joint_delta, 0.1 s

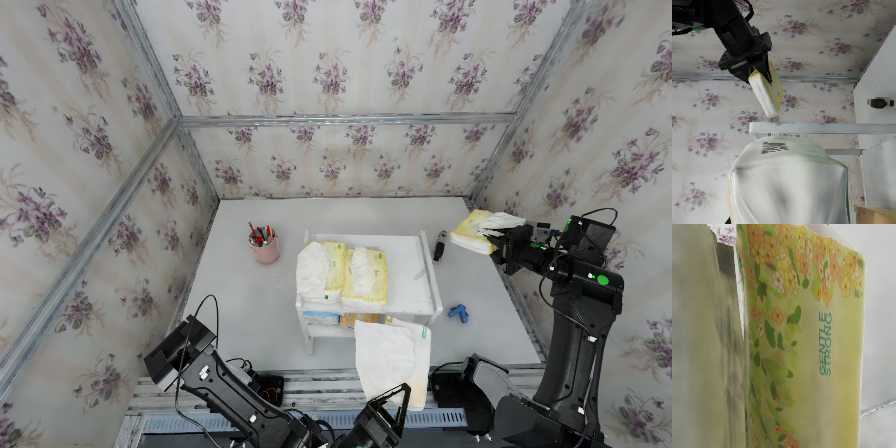R joints -27 57 77 -61 -49 57, 257 -294 364, 79 44 -42, -36 -21 -91, 22. L joints -126 79 51 29 -78 89, -56 -53 317, 68 -74 1, -1 -1 -100, 37. Camera -131 69 876, 64 -2 -77, -2 -100 1

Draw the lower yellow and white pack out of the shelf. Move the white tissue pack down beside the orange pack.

R616469541719503736478 L498559411639518499463
